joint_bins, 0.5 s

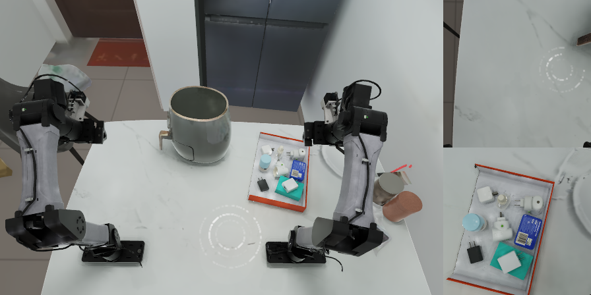R joints -13 76 99 -85 -7 -11, 272 -351 327, 49 2 -87, 0 -100 -2, 92. L joints 13 78 98 -84 6 11, 277 360 309, 43 1 -90, 3 -100 1, 92. Camera -195 -40 954, 56 -1 -83, 0 -100 2

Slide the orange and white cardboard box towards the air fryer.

119 141 108 159 98 84 229 128 128 128 128 128 128 255
